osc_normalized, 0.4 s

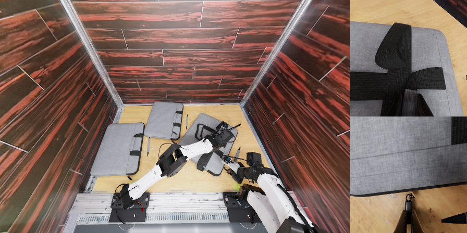R 137 -277 17, 27 31 -91, 74 -67 -1, 8. L 352 -259 72, 59 -47 -65, -56 -82 8, 19. Camera -46 59 801, 63 0 -78, -1 -100 -1

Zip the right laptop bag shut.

[-0.054, 0.041, 0.003, -0.086, 0.062, 0.025, 1.00, 0.002, 0.002, -0.002, 0.000, 0.005, 0.000, 1.00]
